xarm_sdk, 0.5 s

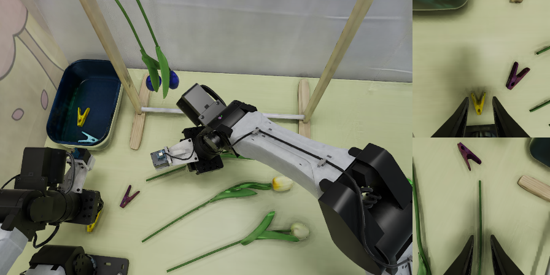R 260 104 34, -12 48 -87, 91 41 10, 29. L 142 310 43, 19 -3 -98, -3 -100 3, 41. Camera 60 -2 715, 36 9 -93, 10 -99 -6
right.set_servo_cartesian([260.2, 103.7, 34.4, 173.4, -28.8, 117.7])
right.set_gripper_position(264)
left.set_servo_cartesian([141.6, 309.8, 43.2, 178.4, -11.0, -1.6])
left.set_gripper_position(368)

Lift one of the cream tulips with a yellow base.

right.set_servo_cartesian([261.6, 96.7, 9.9, 173.9, -29.3, 117.1])
right.set_gripper_position(272)
left.set_servo_cartesian([135.6, 314.8, 18.8, 180.2, -7.9, -0.7])
left.set_gripper_position(375)
